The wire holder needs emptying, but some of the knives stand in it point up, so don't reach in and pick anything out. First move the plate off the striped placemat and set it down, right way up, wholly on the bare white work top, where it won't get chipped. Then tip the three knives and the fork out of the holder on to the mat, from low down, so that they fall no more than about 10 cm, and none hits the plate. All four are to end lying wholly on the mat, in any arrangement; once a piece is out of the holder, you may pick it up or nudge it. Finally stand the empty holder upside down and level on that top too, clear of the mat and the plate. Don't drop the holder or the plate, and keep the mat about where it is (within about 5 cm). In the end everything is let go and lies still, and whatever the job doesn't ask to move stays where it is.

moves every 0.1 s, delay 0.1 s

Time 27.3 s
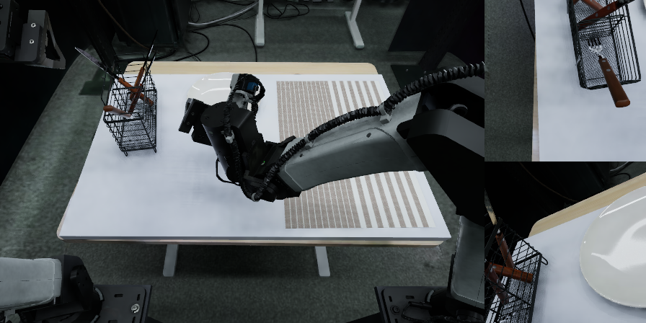C555 R482606356465523591582555517093 L423564337501588547600500499094

R469505481514504486500
R470506482514504486500
R479504488511505490500
R479507488511504489500
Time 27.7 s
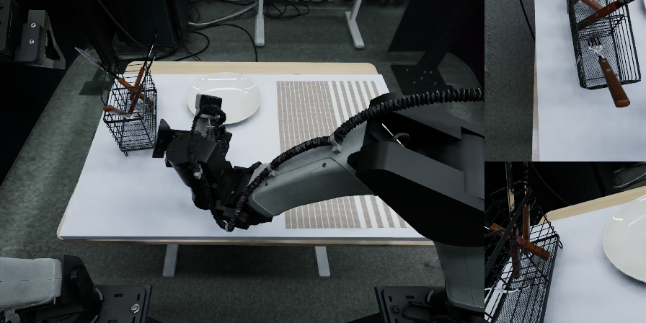C555 R470608347466517593588540525093 L423564337501588547600500499094

R477510487512504488500
R471514483512503486500
R479513487509503489500
R479515488510503488500
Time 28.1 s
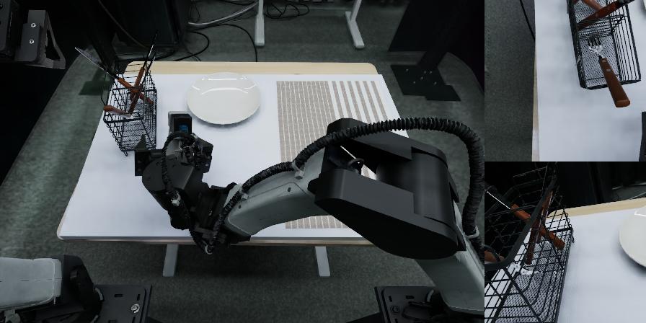C555 R462611341467511594592527529093 L423564337501588547600500499094

R478517491511504487500
R477519492510503487500
R475526496509502485500
R476525502507502485500
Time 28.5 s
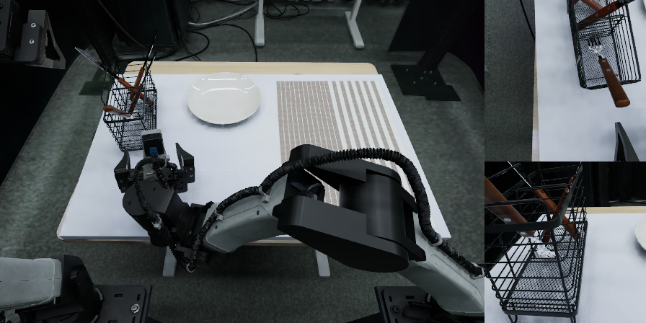C555 R454616337468507594594512531093 L423564337501588547600500499094

R482520508506502489500
R487519512504502491500
R489519515502501493500
R488519517501501494500
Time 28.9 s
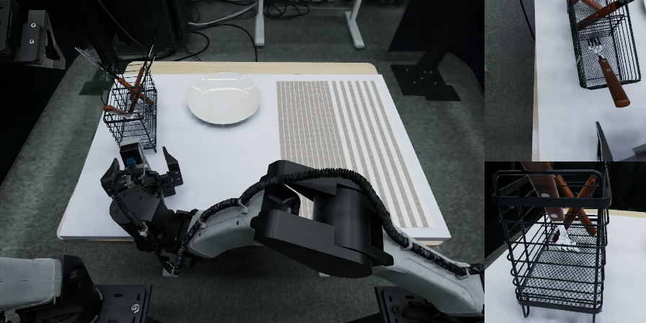C555 R447619337468504594595503532093 L423564337501588547600500499094

R490521516500500494500
R492523516500500493500
R494524515499500493500
R495523512499499493500
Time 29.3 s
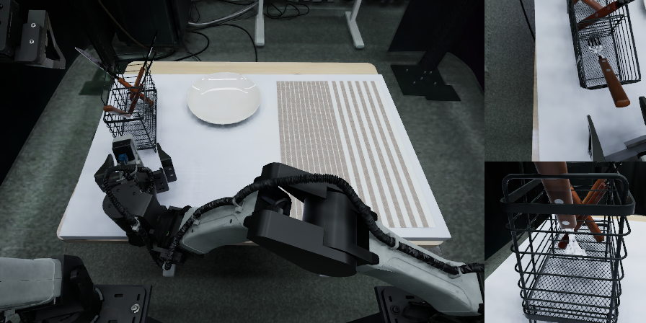C555 R444619340469504595595503531093 L423564337501588547600500499094

R499518506499501496500
R503513502499503499500
R503513501
R503513503
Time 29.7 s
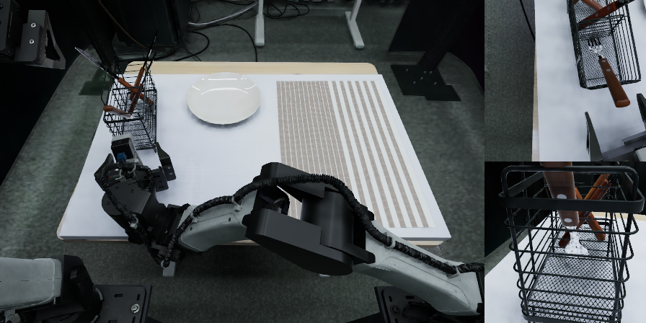C555 R443620341469504595595501531093 L423564337501588547600500499094

R503513504
R503513504
R503513504
R503513504
R503513504
R503513504
R502513504
R502511503
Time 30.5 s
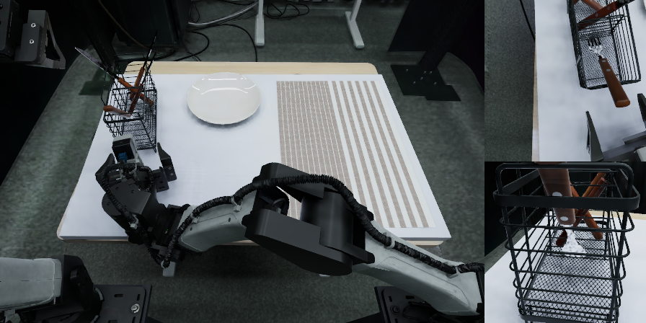C555 R444621341470504595595502530093 L423564337501588547600500499094

R501507502
R500502501
R500502502
R500502502
R500502502
R500502502
R500502501
hold
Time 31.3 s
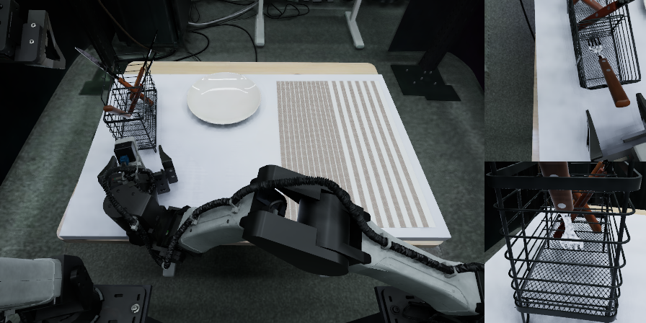C555 R444623341470505595596501530093 L423564337501588547600500499094

R500502500
R500502501
R500502501
R498505506500499498500
R496508511
R492510517500498497500
R489511522500497496500
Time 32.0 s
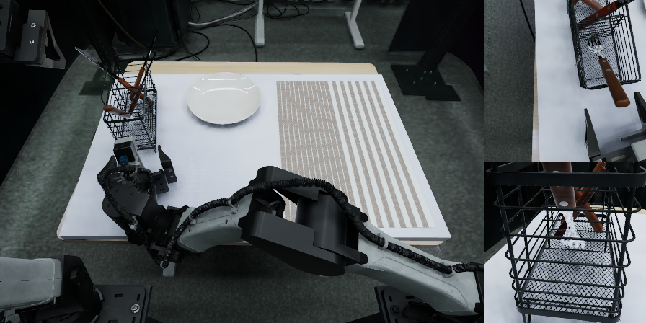C555 R443624342471505596596501529093 L423564337501588547600500499094

R489508524500496496500
R490506521500496496500
R491504516500496496500
R491504512500496496500
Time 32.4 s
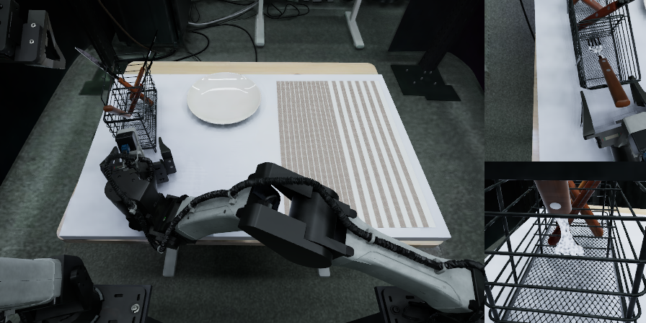C555 R442626350472505596596502528093 L423564337501588547600500499094

R493504510500496496500
R494504511501496496500
R494504510501497496500
R493504510501497496500
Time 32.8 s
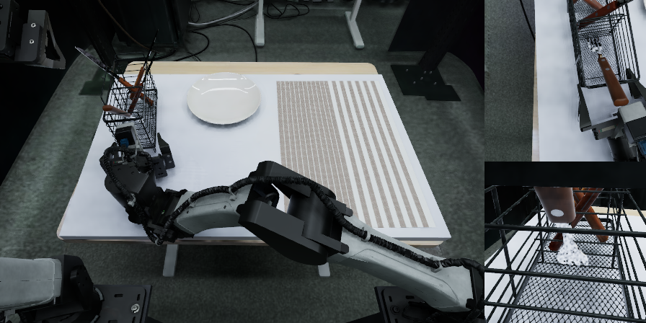C555 R440626353471505596596501529093 L423564337501588547600500499094

R493503509500497496500
R494503506500496496500
R496502504500496497460
R496502502500497497460
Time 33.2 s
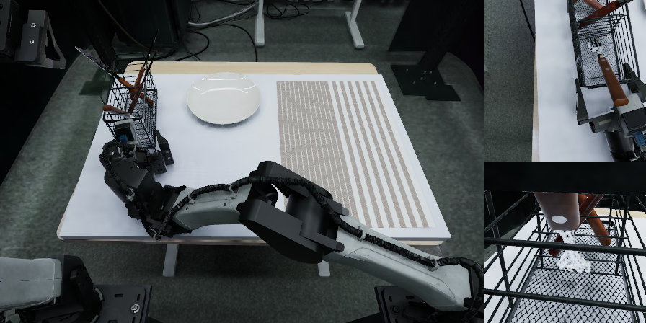C555 R439626355471505596596500529089 L423564337501588547600500499094

R497502502500497497460
R497502502500497497460
R497502502500497497460
R498502502500498497490
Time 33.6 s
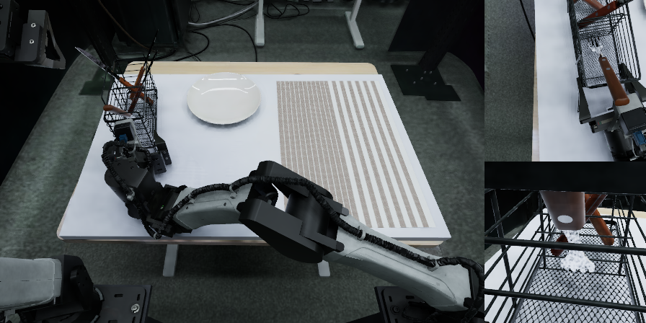C555 R439627355471506595596500529084 L423564337501588547600500499094

R498502502500498497490
R498502502500498497490
R497502502500497497490
R497502502500497497490
R498502502500498497490
R498502502500498497490
R498502502500498497490
R498502502500498497490
R498502502500498497490
R498502502500498497490
R498502502500498498490
R498502501
R498502500
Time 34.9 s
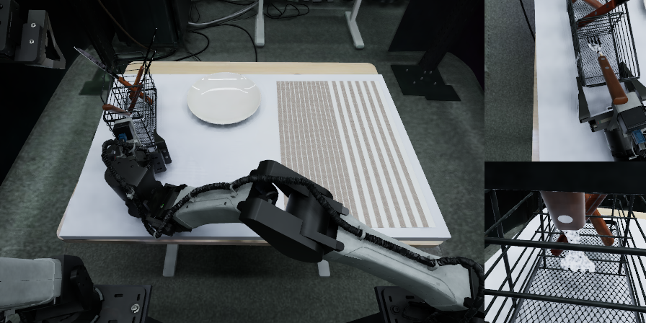C555 R439626356470506595595499530084 L423564337501588547600500499094

R499502500
R499502500
R501494493499499501490
R503486487498500503490
R509478481497501504490
R514470476497503505490
R520460471497505507490
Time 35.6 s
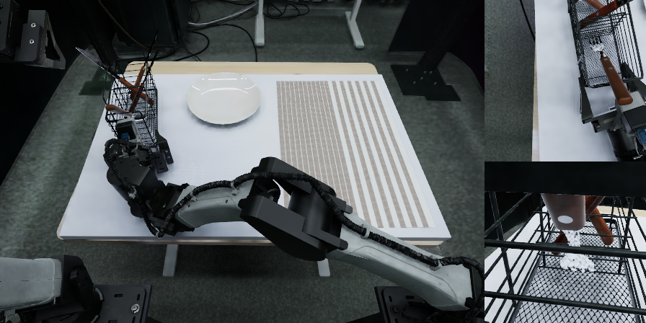C555 R441627355469508595595500531084 L423564337501588547600500499094

R524449467497507510490
R531439465498509513490
R536428465499511516490
R528431476501511517490
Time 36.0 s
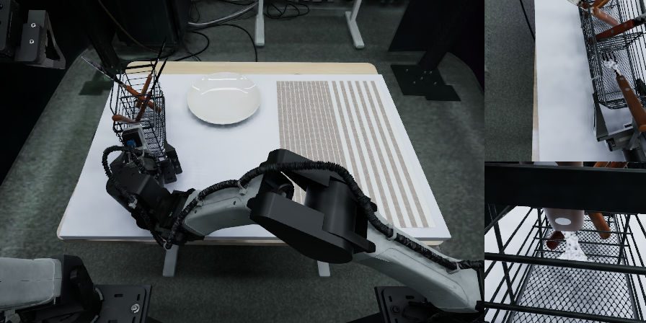C555 R448625346471515595596497529084 L423564337501588547600500499094

R533421476504514520490
R525424485506513522490
R522426490506512522490
R513428495507510523490
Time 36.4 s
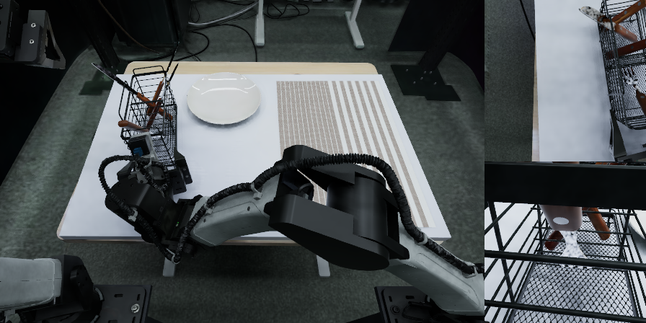C555 R454623340476518595597495525084 L423564337501588547600500499094

R525418486507513524490
R525418486508513524490
R521418488508513524490
R513422493508511525490
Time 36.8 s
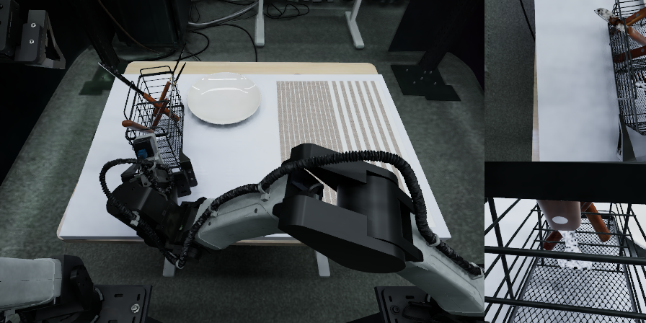C555 R458620338479518596597494523083 L423564337501588547600500499094

R512429496507510524490
R528419488508513525490
R528419488508513525490
R525420489508513525490
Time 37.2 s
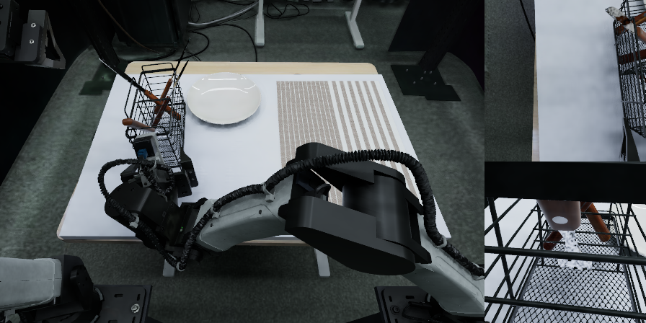C555 R460618336481517597598494521083 L423564337501588547600500499094

R516424493508511526490
R531420485508514525490
R530424485508513525490
R527425487508513525490
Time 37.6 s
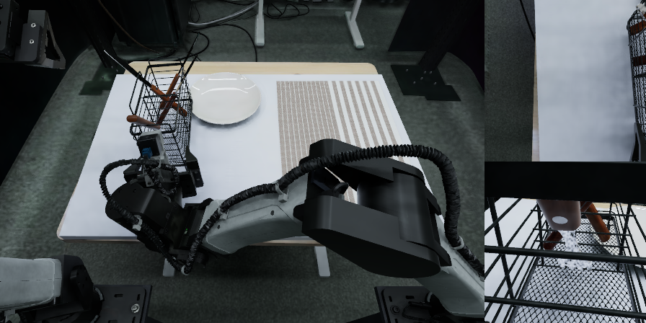C555 R464613334484515598598495517083 L423564337501588547600500499094

R518429492508511526490
R529431493508512524490
R529435493507511523490
R540429491508512522490
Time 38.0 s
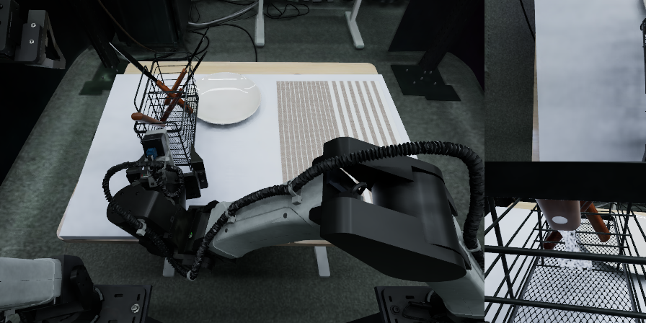C555 R467610333486513598599496514083 L423564337501588547600500499094

R532428492508511524490
R526432493508511524490
R531431492508512524490
R544435491508511520490
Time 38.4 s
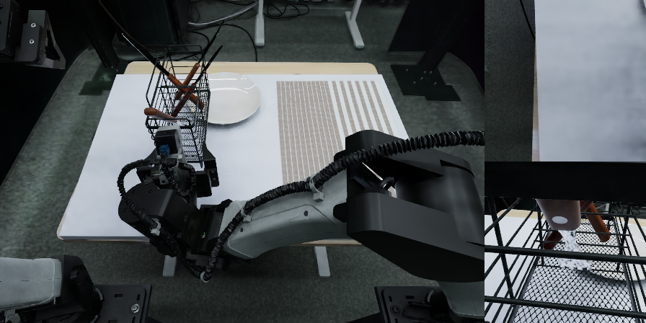C555 R472606332489510599599498512083 L423564337501588547600500499094

R542438491507511519490
R547435492508511519490
R549437494508511518490
R544443494507510518490
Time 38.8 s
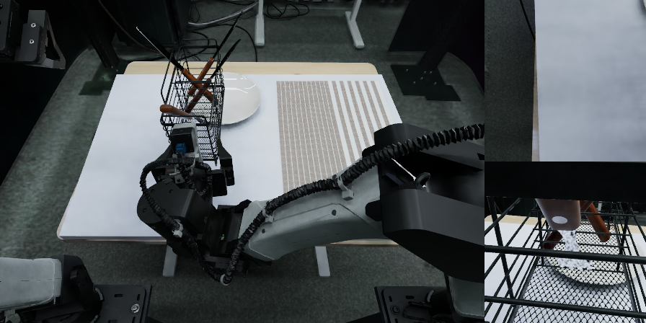C555 R481602331491509599599495509083 L423564337501588547600500499094

R533446496506510519490
R536449497506508518490
R548452498506506514490
R550454499506505513490
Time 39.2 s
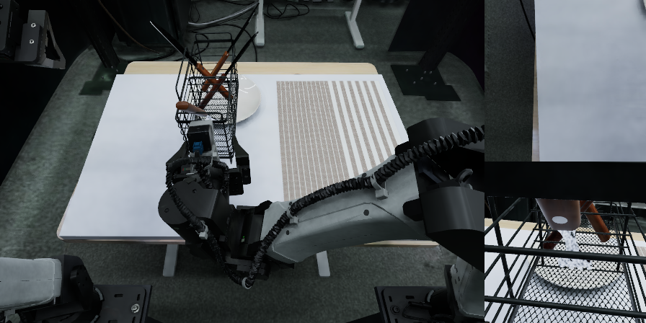C555 R488599330493507599599491508083 L423564337501588547600500499094

R549450504508502514490
R548448508510498514490
R542451506510497514490
R542448507512497513490
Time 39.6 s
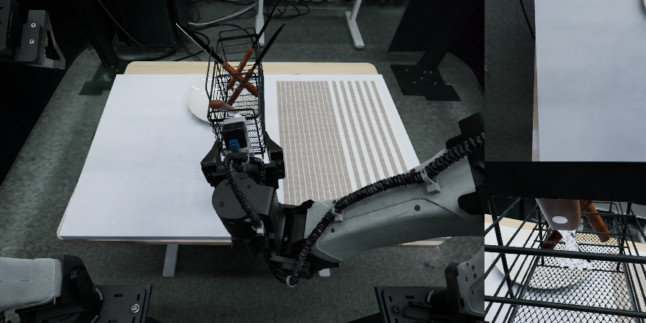C555 R502598332492506599598482509083 L423564337501588547600500499094

R541445507514495513490
R543445506515494512490
R543445512515495510490
R541444516516494508490
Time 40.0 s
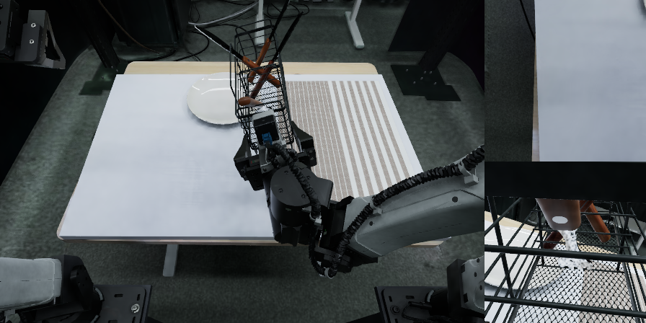C555 R514598336487504599595470513083 L423564337501588547600500499094

R532445513515494510490
R530448513515493508490
R530449514515491507490
R527450512515491507490
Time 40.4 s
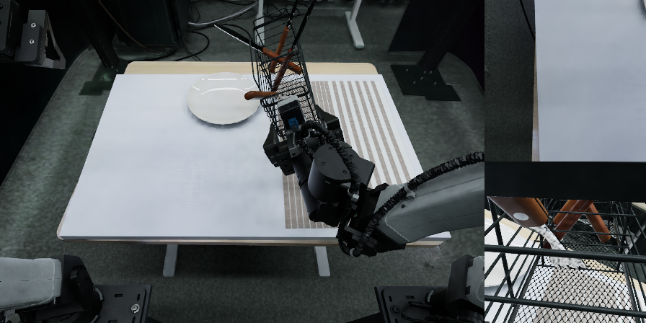C555 R526597344485504599589458516083 L423564337501588547600500499094

R530450512517491505490
R530449512518490503490
R526448509519489504490
R526445510520489503490
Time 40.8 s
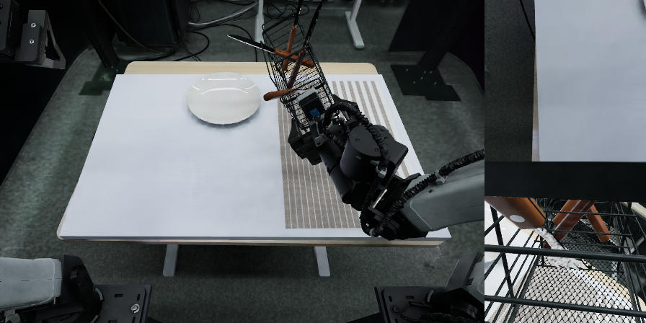C555 R537600352480509597582446522083 L423564337501588547600500499094

R524442512522489502490
R520440511524489502490
R522439510525489500490
R524438510526488499490
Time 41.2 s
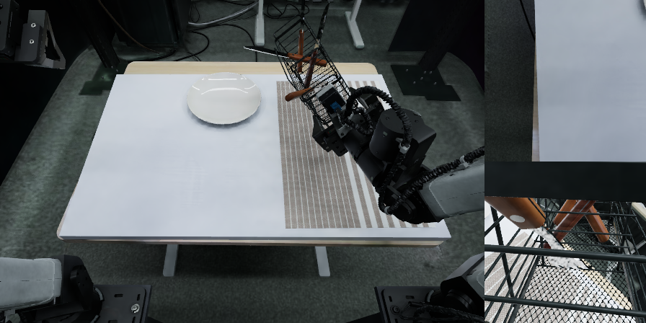C555 R548603359475514596573438528083 L423564337501588547600500499094

R521438508527488499490
R523439505527488497490
R523439504528487495490
R521440502528487494490
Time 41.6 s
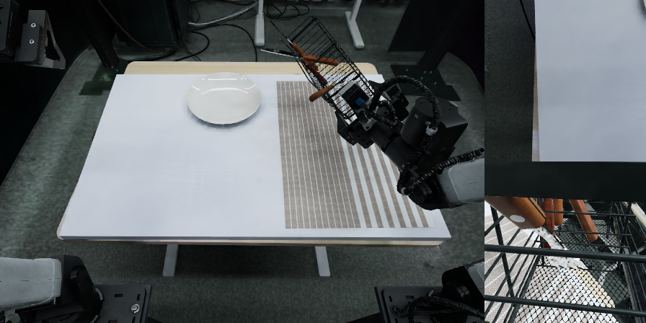C555 R561604364470516594565431532083 L423564337501588547600500499094

R524442500528487493490
R524444497528487491490
R522445496527486490490
R520446493527486490490
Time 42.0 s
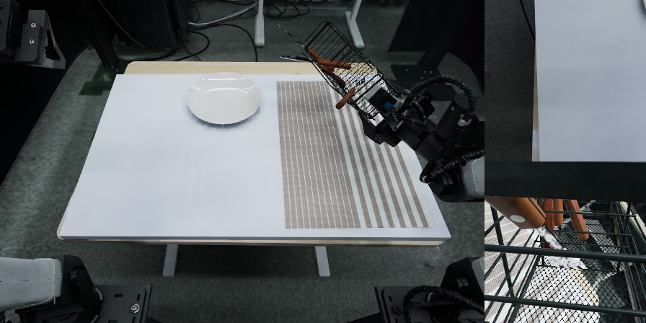C555 R574605365465517592557426535083 L423564337501588547600500499094

R514447491526486490490
R510448492526487491490
R506449493525488491490
R503451494524489492490
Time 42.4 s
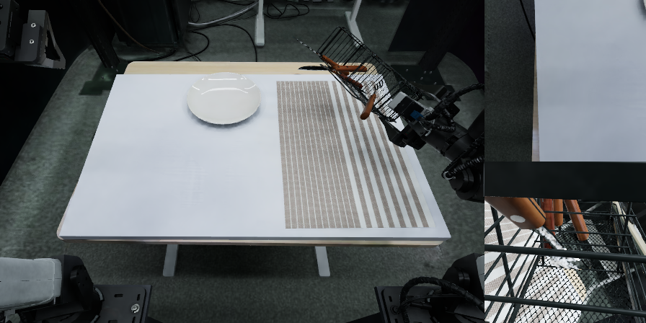C555 R583606363460516590551422536083 L423564337501588547600500499094

R501450496524491492490
R498453499522493493490
R497455501520495494490
R497458503518497495490
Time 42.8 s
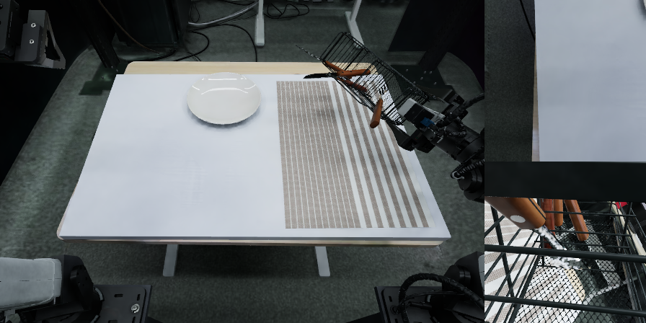C555 R585606361456515588547420537083 L423564337501588547600500499094

R498461504517499496490
R499463504516500497490
R500463504516500497490
R500461504516500497490
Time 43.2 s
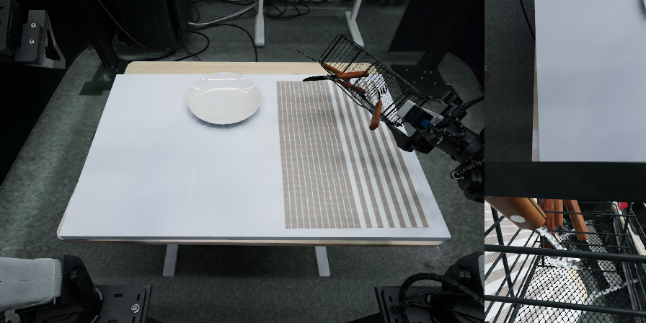C555 R585607361455516588546420538083 L423564337501588547600500499094

R500460504517500497490
R500459504517500497490
R500458504518500497490
R500458504518500497490
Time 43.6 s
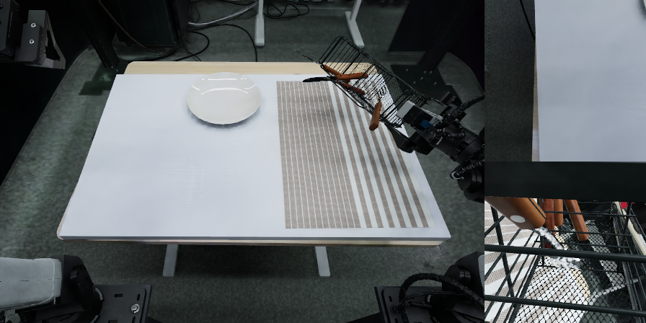C555 R585607361455517588547421539083 L423564337501588547600500499094

R500458504518500497490
R500458505518500497490
R500458504518500497490
R500458504518500497490
R500458504518500497490
R500458504518500497490
R500458504518500497490
R500459504518500496490
R500460504517500496490
R500464504516500496490
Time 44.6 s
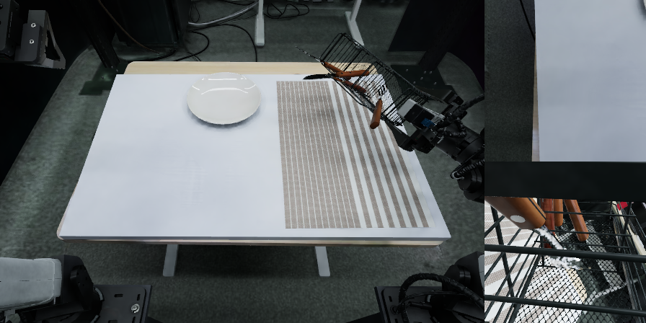C555 R585606361455515588547420537083 L423564337501588547600500499094

R500469503514500496490
R501471503513500496490
R501472503513500496490
R500472503513500496490
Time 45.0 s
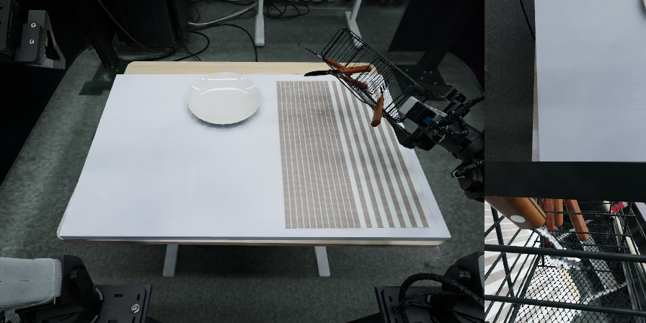C555 R585604361455513589547419536083 L423564337501588547600500499094

R500473502512500496490
R500473502513500496490
R501473502512500496490
R500473502512500496490
R500473502512500497490
R500474502512500497490
R501475503512500497490
R500474503512500496490
R500474502512500496490
